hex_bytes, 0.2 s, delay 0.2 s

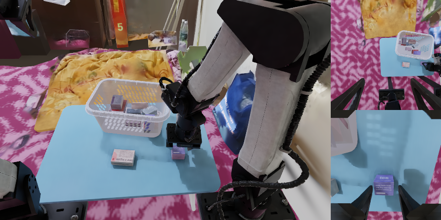R 72 534 405, -5 99 16, 100 5 1, 55. L -316 172 412, -1 90 43, 100 -1 6, 94. Camera 576, 3 67 74, 100 -5 0

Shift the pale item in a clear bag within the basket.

82C7F65CE7FB80D7FF30E800800800800800800015
